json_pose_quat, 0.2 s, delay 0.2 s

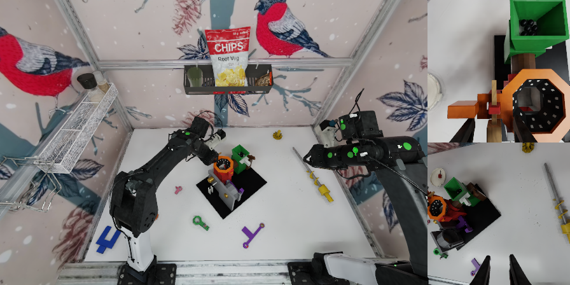R 290 -261 305, 50 21 -84, -1 -97 -24, 22. L 417 67 153, 31 -42 -86, -80 -60 0, 42. Camera -51 62 798, 65 0 -76, -1 -100 -1
{"right": {"position": [0.290, -0.261, 0.305], "rotation": [0.118, -0.959, 0.037, -0.256], "gripper": 0.022}, "left": {"position": [0.417, 0.067, 0.153], "rotation": [0.122, 0.861, -0.432, 0.240], "gripper": 0.042}}

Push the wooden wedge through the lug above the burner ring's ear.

{"right": {"gripper": 0.023}, "left": {"position": [0.408, 0.075, 0.154], "rotation": [0.120, 0.866, -0.430, 0.224]}}
